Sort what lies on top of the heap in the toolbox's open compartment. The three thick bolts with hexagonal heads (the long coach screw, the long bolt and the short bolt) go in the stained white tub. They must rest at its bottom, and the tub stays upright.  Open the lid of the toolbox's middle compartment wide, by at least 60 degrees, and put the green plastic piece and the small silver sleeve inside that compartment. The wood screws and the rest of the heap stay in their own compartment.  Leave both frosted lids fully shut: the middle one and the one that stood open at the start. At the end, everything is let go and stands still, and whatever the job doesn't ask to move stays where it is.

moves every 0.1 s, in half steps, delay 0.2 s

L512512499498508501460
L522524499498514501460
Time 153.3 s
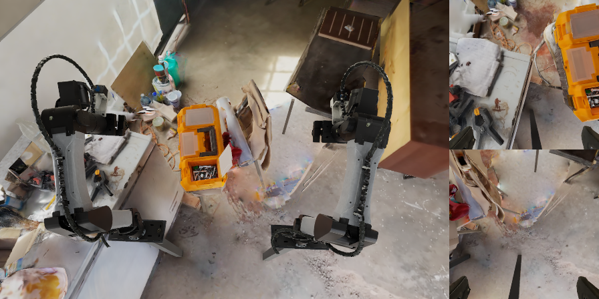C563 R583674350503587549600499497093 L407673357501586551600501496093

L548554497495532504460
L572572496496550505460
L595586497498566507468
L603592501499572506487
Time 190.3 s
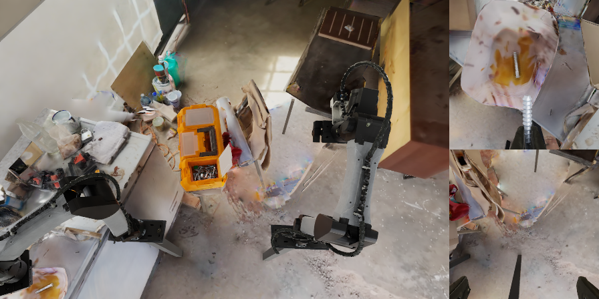C563 R583674350503587549600499497093 L352710243470595489458497591007

L468598447496490498500
L465626456498494497500
L476640471498496497500
L482636476
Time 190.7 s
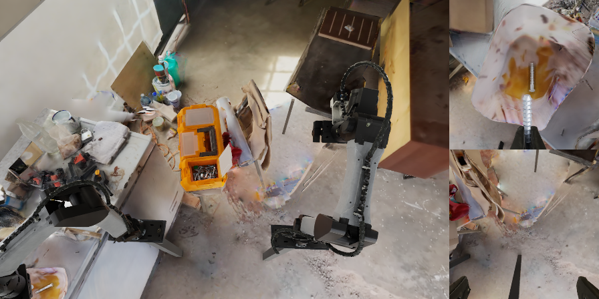C563 R583674350503587549600499497093 L348722236471595488453497588007

L490610483493496500500
L490588483494496502500
L491568484494496502500
L497562490494496499500
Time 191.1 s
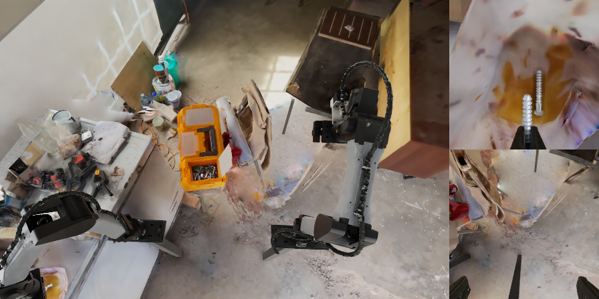C563 R583674350503587549600499497093 L347739234472595489453497588007

L504548495
L508536497498496497500
L509526498499496496500
L511526502500496493500
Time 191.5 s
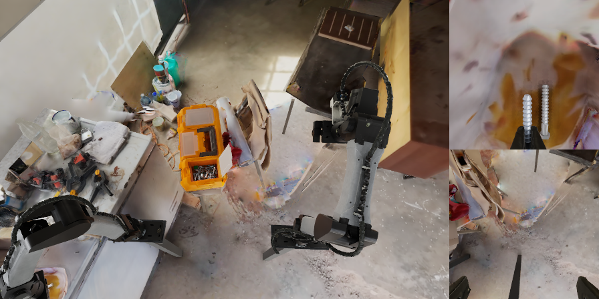C563 R583674350503587549600499497093 L345744233470594487453497588007

L515528504501496492500
L516528505501496492500
L515524506501496492500
L511516504501498494500
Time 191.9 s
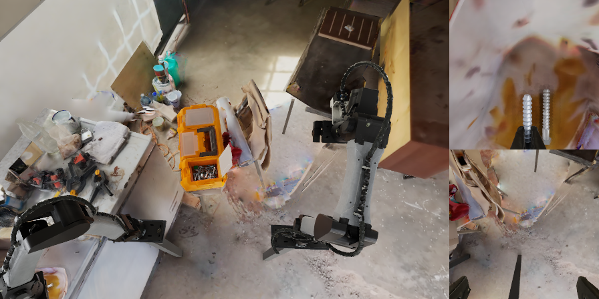C563 R583674350503587549600499497093 L345745233470594487453498588007

L504506499
hold
hold
hold
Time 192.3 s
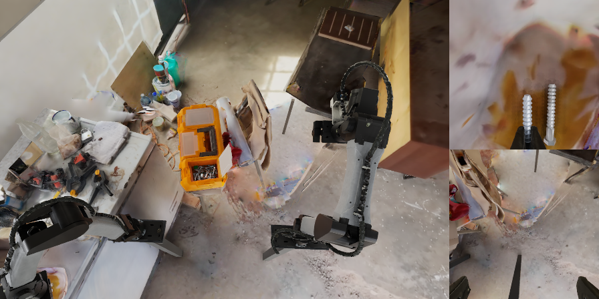C563 R583674350503587549600499497093 L346747233472595486452498588007

hold
L501502502502500499514
L500500503502500499509
L500500503500500500505
hold
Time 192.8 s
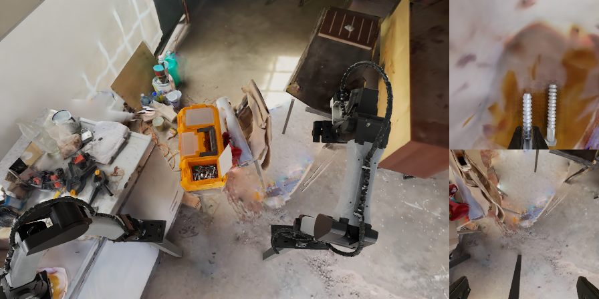C563 R583674350503587549600499497093 L346747233472595486452498588018

hold
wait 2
L502472499
L502446499
L504392502
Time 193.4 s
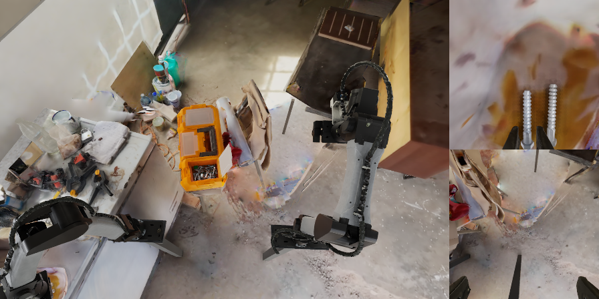C563 R583674350503587549600499497093 L346747233473595487452498587017

L500338500
L514322509496500505500
L536336528
L552386556505500494500
